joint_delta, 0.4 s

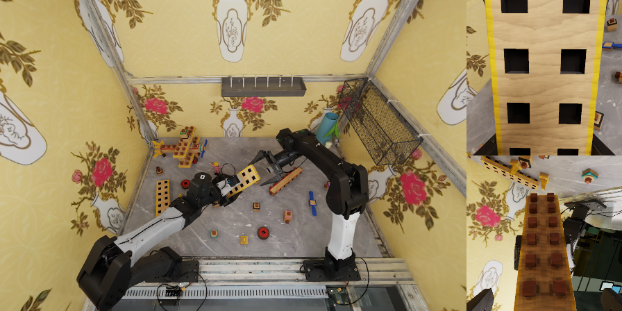R joints 20 114 103 -79 -67 68, 301 -29 246, -32 86 -39, -82 -46 -34, 88. L joints -35 64 34 8 17 30, 272 59 209, 56 -74 -37, -82 -44 -36, 63. Camera -141 58 882, 65 1 -76, 0 -100 -2

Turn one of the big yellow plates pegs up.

R513479476538469532501 L500501499495500501459
